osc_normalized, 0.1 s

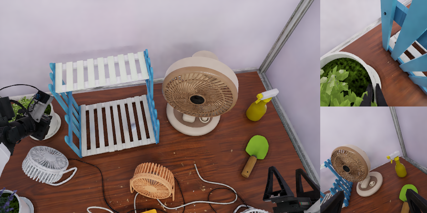R 234 -325 257, 99 -13 0, -12 -90 -42, 93. L 581 318 112, 62 -28 -73, -57 -80 -17, 5. Camera 161 12 807, 49 -10 -86, -19 -98 1

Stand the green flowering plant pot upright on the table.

[0.000, 0.000, 0.000, 0.000, 0.000, 0.000, -1.00, 0.004, 0.001, -0.019, -0.005, -0.003, 0.005, 1.00]
